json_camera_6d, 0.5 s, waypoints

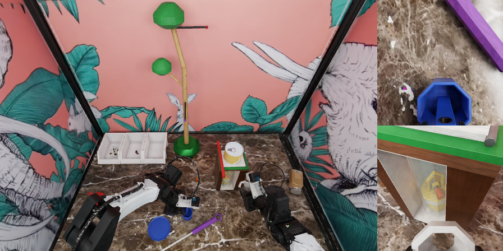R 237 261 778, -28 -23 93, 94 -25 22, 45. L -23 365 808, 45 68 58, -18 70 -69, 22. Camera 882, -1 -70 -71
{"right": {"position": [0.237, 0.261, 0.778], "rotation": [-0.184, -0.941, -0.284, 0.941, -0.252, 0.224], "gripper": 0.045}, "left": {"position": [-0.023, 0.365, 0.808], "rotation": [0.872, -0.206, -0.444, -0.183, 0.704, -0.686], "gripper": 0.022}}

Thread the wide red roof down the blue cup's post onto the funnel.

{"right": {"position": [0.204, 0.301, 0.755], "rotation": [-0.268, -0.963, -0.031, 0.938, -0.268, 0.218], "gripper": 0.000}, "left": {"position": [-0.029, 0.356, 0.800], "rotation": [0.870, -0.208, -0.447, -0.183, 0.707, -0.683], "gripper": 0.023}}
